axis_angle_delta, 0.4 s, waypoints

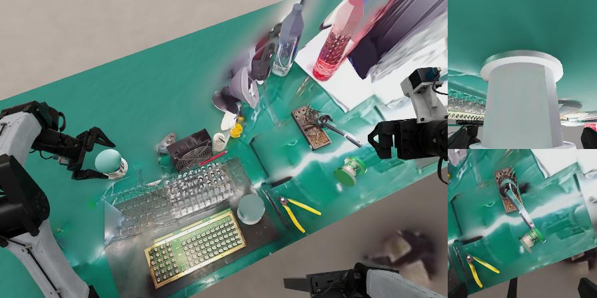R 273 -356 321, 49 0 -87, 0 -100 0, 95. L 400 310 62, -10 -63 -77, 99 -16 1, 95. Camera 56 9 817, 41 -4 -91, -11 -99 0

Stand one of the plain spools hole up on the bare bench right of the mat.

left position: -0.3 -0.1 -0.1; rotation: 0.02 1.00 -0.08 0.7
